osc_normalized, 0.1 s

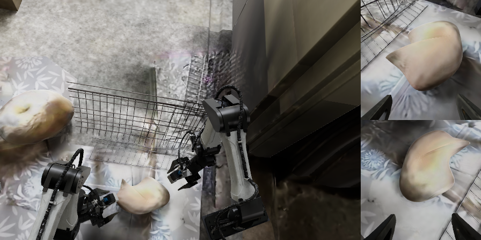R 202 -193 119, -19 68 -70, 97 25 -2, 75. L 192 68 94, 12 -78 -62, -99 -16 0, 84. Camera 50 28 1273, 31 -26 -91, -31 -94 16

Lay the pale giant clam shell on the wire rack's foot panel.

[-0.016, -0.001, -0.019, 0.004, 0.000, 0.007, -0.62, 0.000, 0.000, 0.000, 0.000, 0.000, 0.000, -0.80]
